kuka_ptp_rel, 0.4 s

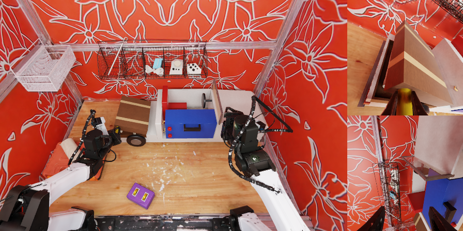R joints 13 53 55 -18 12 94, 334 -261 326, 96 1 -28, -28 -1 -96, 62. L joints -12 73 31 23 -2 -29, 386 229 169, 93 -17 -33, 0 -89 45, 18. Camera -127 -54 874, 65 1 -76, 0 -100 -1

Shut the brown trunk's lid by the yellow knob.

R: GRIP(62.4)
L: PTP_REL {A1 5.89, A2 10.54, A3 -7.79, A4 21.76, A5 9.13, A6 -12.35}
L: GRIP(12.1)
